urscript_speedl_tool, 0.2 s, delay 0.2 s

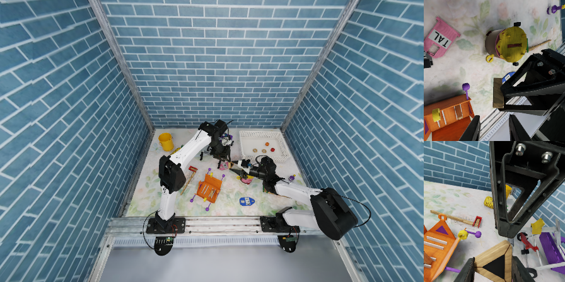R 127 683 402, -92 15 37, 31 -30 90, 41. L 89 649 419, 50 85 -15, 76 -51 -40, 33. Camera 864, 1 76 65, 100 -1 0

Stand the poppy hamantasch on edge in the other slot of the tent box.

speedl(in_tool([0.000, 0.000, 0.000, 0.00, 0.00, 0.00]), a=5) # right
rq_move(169) # right
speedl(in_tool([-0.001, 0.001, 0.020, 0.00, 0.00, 0.00]), a=5) # left
rq_move(165) # left
